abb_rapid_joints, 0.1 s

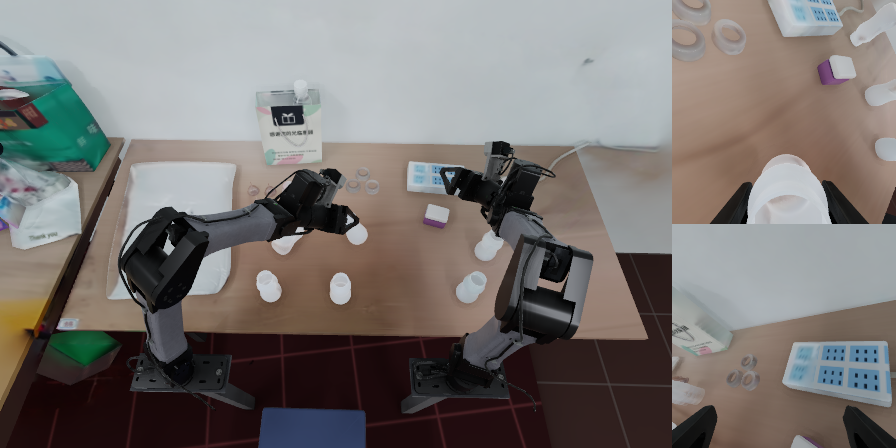R joints -17 93 52 11 -39 11, 449 -333 169, 82 41 -40, 19 -85 -49, 91. L joints -40 110 70 -2 19 -28, 355 -60 104, 32 -69 -65, -47 -71 53, 50. Camera -134 -46 914, 51 1 -86, 2 -100 -1
T_ROB_R: MoveAbsJ [-17.4,93.4,52.0,10.8,-39.2,10.8], vmax, fine, tool0;
T_ROB_R: g_MoveTo 91.3;
T_ROB_L: MoveAbsJ [-40.2,110.3,70.0,-1.6,19.2,-27.9], vmax, fine, tool0;
T_ROB_L: g_MoveTo 49.6;

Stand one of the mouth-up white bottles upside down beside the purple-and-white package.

T_ROB_R: MoveAbsJ [-8.6,86.0,47.5,9.9,-43.7,32.8], vmax, fine, tool0;
T_ROB_R: g_MoveTo 92.0;
T_ROB_L: MoveAbsJ [-36.1,101.2,59.9,15.3,26.6,-45.0], vmax, fine, tool0;
T_ROB_L: g_MoveTo 44.5;
